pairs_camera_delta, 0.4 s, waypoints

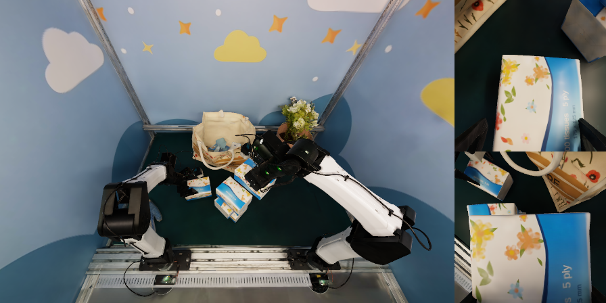R 106 95 584, -29 35 89, 74 -51 44, 80. L -170 172 796, 58 38 72, 26 75 -61, 94. Camera 798, 1 -63 -77

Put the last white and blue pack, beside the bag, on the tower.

R: position x=-54 y=+2 z=-11 rotation rx=+3.2 ry=-2.0 rz=+0.2 grip=-11 | L: position x=+10 y=+19 z=+15 rotation rx=-1.5 ry=+0.8 rz=+1.8 grip=+1
